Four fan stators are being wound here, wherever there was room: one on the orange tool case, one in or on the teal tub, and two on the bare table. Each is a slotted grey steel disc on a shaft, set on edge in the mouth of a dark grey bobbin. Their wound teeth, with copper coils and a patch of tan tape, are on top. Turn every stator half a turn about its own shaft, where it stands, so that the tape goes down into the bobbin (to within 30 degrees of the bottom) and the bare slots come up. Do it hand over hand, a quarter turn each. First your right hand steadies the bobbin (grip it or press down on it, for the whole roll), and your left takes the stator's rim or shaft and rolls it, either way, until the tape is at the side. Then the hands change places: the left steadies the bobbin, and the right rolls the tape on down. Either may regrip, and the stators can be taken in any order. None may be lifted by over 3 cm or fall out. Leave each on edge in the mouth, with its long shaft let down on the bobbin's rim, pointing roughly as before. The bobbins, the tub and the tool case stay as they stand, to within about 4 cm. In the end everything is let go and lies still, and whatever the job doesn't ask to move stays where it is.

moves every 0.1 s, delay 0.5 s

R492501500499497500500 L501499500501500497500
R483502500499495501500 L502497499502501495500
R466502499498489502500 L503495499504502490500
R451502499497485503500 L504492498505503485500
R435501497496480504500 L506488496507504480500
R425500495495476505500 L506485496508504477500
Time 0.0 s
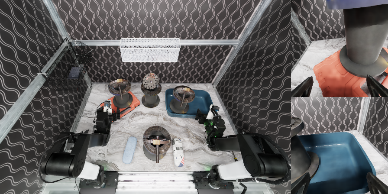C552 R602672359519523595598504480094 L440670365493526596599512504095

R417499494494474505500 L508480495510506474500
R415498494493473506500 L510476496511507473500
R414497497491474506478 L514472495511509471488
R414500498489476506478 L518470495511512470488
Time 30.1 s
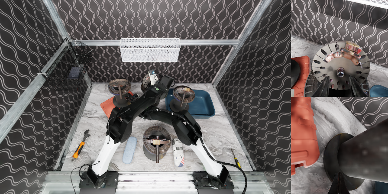C552 R500690388509557581578445530001 L510646401474541588593486535037

R507543485490497494500 L499502506
R508545483488497493500 L500501505
R510547481487497492500 L500501504
R510547481487497492500 L500501504
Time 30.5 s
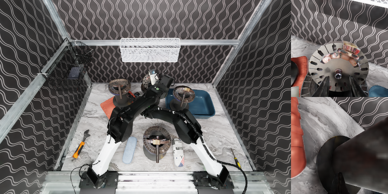C552 R502692392509557582579446528001 L511647402475541588593485534037

R511546481487497491500 L500502504
R511546481487497491500 L500501503
R511546481487497491500 L500501502
R511546481487497492500
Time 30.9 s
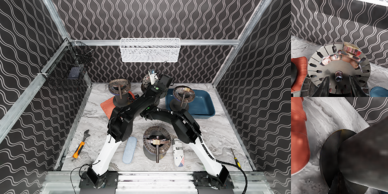C552 R503696390510558581578445530001 L511647403475541588593486533037

R511546481487497492500
R511545481487497492500
R511545481487497492500
R510545481487497492500 L500500500500500500463
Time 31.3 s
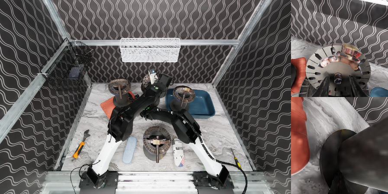C552 R503696390510558581578445530001 L510648404475542588593486533037

R511545481487497492500 L500500500500500500463
R510545481487497492500 L501500500500501499485
R510545481487497492500 L503499499501501499487
R510545481487497492500 L503499499501501499487
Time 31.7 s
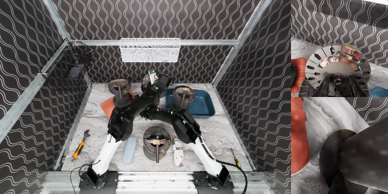C552 R503696391510558581578445530001 L511648404476541588594486533037

R511545481487497492500 L503500499501501499487
R510545481487497492500 L501498500499504504490
R510545481487497492500 L499497500498506509490
R510545481487497492500 L499497500495511518490
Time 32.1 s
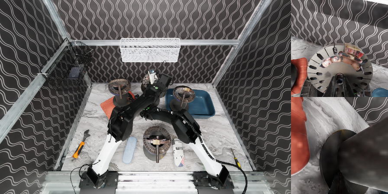C552 R503696391510558581578445530001 L510648404475541587593487533014

R511545481487497492500 L500496498493516526490
R510545481487497492500 L500496497490520534490
R510545481487497491500 L500497495488522539490
R511545481487497491500 L499497494487524542490
R511545481486497491500 L498498493487524544490
R511545481486497491500 L498499493486525545490
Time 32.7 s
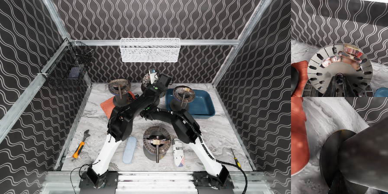C552 R503696391510558581578445530001 L510648405475540588596498528014

R511545481487497492500 L497499493486524546490
R510544481487497492500 L497499493486524546490
R510544481487497492500 L497499492486524546490
R511545480486497491500 L497499492487522542490
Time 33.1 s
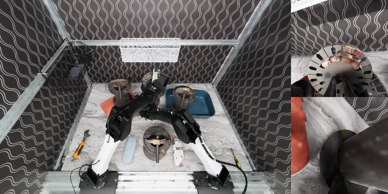C552 R503696391510558581578445530001 L509648406480540589594532507014

R511545481486497491500 L497500492487521538490
R511545481486497492500 L497500492489516530490
R510544481487497492500 L498499492491513523490
R510544481487497492500 L498500492493509516490
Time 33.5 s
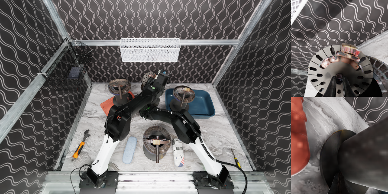C552 R503696391510558581578445530001 L509648406482542589573566484014

R510544481487497492500 L497499492494506511490
R511545481486497492500 L497499492495504507490
R511545481486497491500 L498499493495503505490
R511545480486497491500 L498499493496503505490
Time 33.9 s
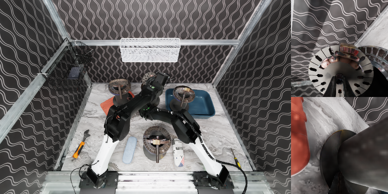C552 R503696391510558581578445530001 L509648406484544589548582469014

R510545481487497492500 L498499493496502504490
R510544481487497492500 L497499493496501503490
R510544481487497492500 L496499494497501503490
R511545481486497491500 L496499494497500502490
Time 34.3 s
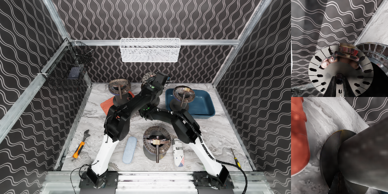C552 R503696391510558581578445530001 L509648406484544588543584466013

R511545480486497491500 L497500494
R511545481486497492500 L497500495
R510544481487497492500 L497499496
R510544481487497492500 L497498497
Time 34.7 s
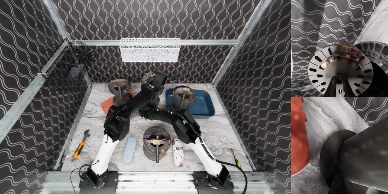C552 R503696391510558581578445530001 L509648406485545588540584464013

R510545481487497492500 L497498497
R511545481486497492500 L497498497
R511545481486497491500 L497498497
R507532485490498494500 L497498497500498500528
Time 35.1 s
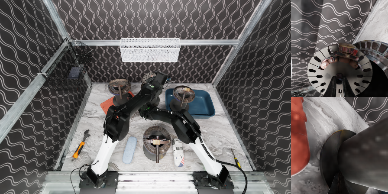C552 R503696391510558581578445530001 L510648405486546587539584462013

R504517490494499496500 L497498497500498500528
R501504494497500498500 L498496497501498499522
R498492498501501500500 L501490501505498497500
R498485493500500498500 L502484497505498494500
R497480489499498497500 L502480493505499492500
R507473479497495490500 L495474490502500483500
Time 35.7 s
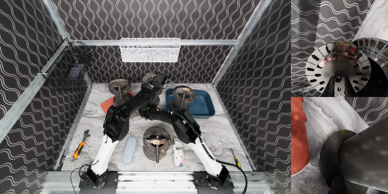C552 R503696391510558581578445530001 L508650403485550585536583457039

R516466468494491485500 L490470490500502476500
R532461460491488484509 L481468492498501466500
R540456460490487488509 L472469496497500459500
R545450468489490500516 L469482494495496457500
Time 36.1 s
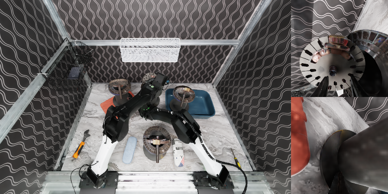C552 R503696391510558581578445530001 L508649401484552584535583456040

R545447476488493511512 L474493490494494457500
R541439493488500524517 L489514484494493462486
R534434502488504532512 L499528482495492465486
R518424514492502534511 L511546483497494474478
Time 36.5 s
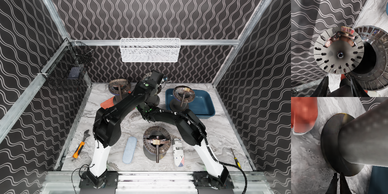C552 R512693378513566574563437545009 L501641394497558581552571452040

R507415521496499532505 L517555487500495481485
R492409532504491523500 L528561492505500494486
R485409537511485514500 L539562495510506503493
R475428538517480499500 L550556506515508510500
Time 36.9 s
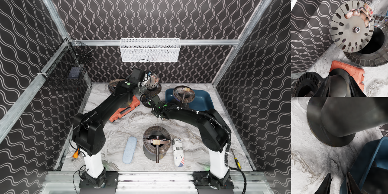C552 R528680375502577564571454553032 L488645385508567574575545452027

R467455539519478487500 L552558515517508515500
R461485530518480478500 L550547528517502511500
R458496522517483474500 L545534535517497504500
R463493513517488477500 L537512541517492496500
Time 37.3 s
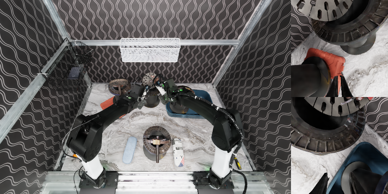C552 R531655387481573565580473553036 L492668374511573568577537448002

R471481511518492483500 L532498542517491490500
R484474509515496489500 L521493534515491489500
R491471510514499494500 L515497527511492490500
R495472509511500498500 L510501519508494492500
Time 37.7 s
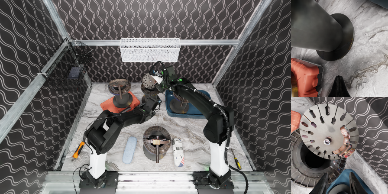C552 R520650399477566571562454563036 L508690373505571571564552443002

R496476506509501500500 L509503515507496493500
R495478504507501501500 L508503512506497494500
R495478504507501502500 L508504512506498495500
R494478503507500502500 L507505511505498495500
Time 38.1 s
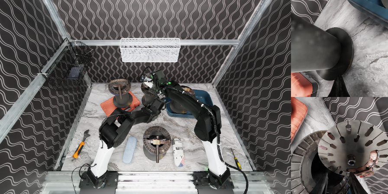C552 R512651401480563575548439564036 L514689382504563578569555453002

R495478502506500502500 L507505511505498495500
R495480502506500503500 L506504510504498496500
R497483502504501502500 L506497508504499496500
R500489501503501502500 L505492507504499496500
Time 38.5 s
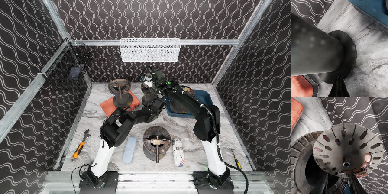C552 R512651401482562576546437562036 L515688383503561579571554455002

R501492500 L504492505503500497500
R501498499 L502495502
R502500498 L500499500
R502500498
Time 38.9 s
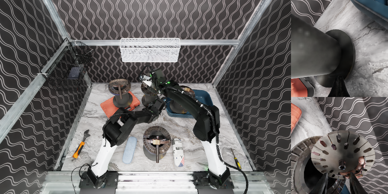C552 R511647402481559579547435560036 L515692384503560580572554456002

R502500498
R501499498
R501497499
R501495499
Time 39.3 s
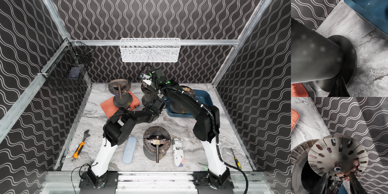C552 R511646403481557580548434558036 L517690386505557582574553458002

R501495499
R501495499
R501496499
R501498499
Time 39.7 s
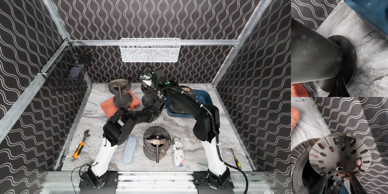C552 R511647402481558580547434559036 L517690386505557582574553458002

R500500500
hold
hold
R499503503 L501503504
R498505505 L502505510
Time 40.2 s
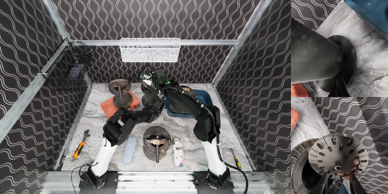C552 R511645402481557580548434558036 L517690386505557582574553458002

R497507508500501500500 L503509512
R496509511 L504514512
R495511513500502500500 L499523507498500502500
R496519514 L497526503497500502500
R497526512498502497500 L496530497495501503500
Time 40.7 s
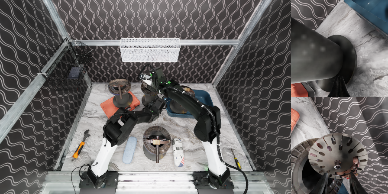C552 R511645402481557580548434558036 L517690386505558582574553458002

R498527510497502497500 L494533492492501505500
R498523508498502497500 L491540488490502506500
R499519508498501498500 L488550483487502509500
R499517507498501498500 L487549484487502509500
